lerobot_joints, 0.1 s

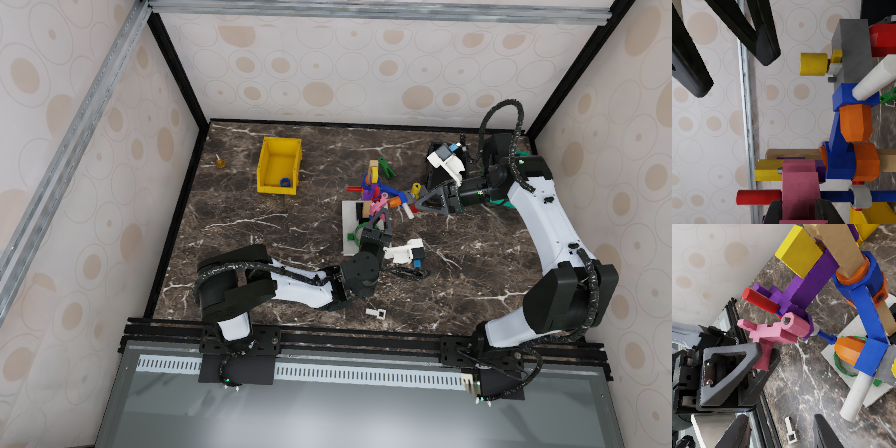R joints 8 88 82 -69 -60 -26, 281 -121 270, 1 87 -48, 66 -37 -65, 36. L joints -73 97 41 59 -57 94, 263 -37 235, 97 -25 3, 3 1 -100, 21. Camera -156 48 978, 46 3 -89, 5 -100 0
{"right_j1.pos": 8.4, "right_j2.pos": 88.3, "right_j3.pos": 81.6, "right_j4.pos": -69.0, "right_j5.pos": -59.7, "right_j6.pos": -25.9, "right_grip.pos": 38, "left_j1.pos": -72.9, "left_j2.pos": 97.0, "left_j3.pos": 41.4, "left_j4.pos": 58.7, "left_j5.pos": -56.9, "left_j6.pos": 93.6, "left_grip.pos": 22}

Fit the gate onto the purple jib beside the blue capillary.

{"right_j1.pos": 8.4, "right_j2.pos": 88.3, "right_j3.pos": 81.6, "right_j4.pos": -69.0, "right_j5.pos": -59.7, "right_j6.pos": -25.9, "right_grip.pos": 39, "left_j1.pos": -70.9, "left_j2.pos": 93.6, "left_j3.pos": 38.1, "left_j4.pos": 57.5, "left_j5.pos": -48.0, "left_j6.pos": 93.5, "left_grip.pos": 0}
